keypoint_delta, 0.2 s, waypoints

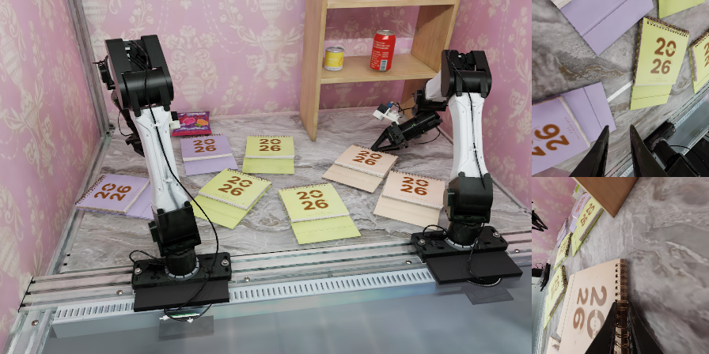R 344 637 1128, -82 57 2, 44 62 65, 16. L -258 549 905, 38 93 -5, 85 -37 -38, 28. Camera 657, 0 55 83, 100 0 0

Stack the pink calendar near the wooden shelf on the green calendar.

R502496501504506514490486494 L500500500504498498496502502
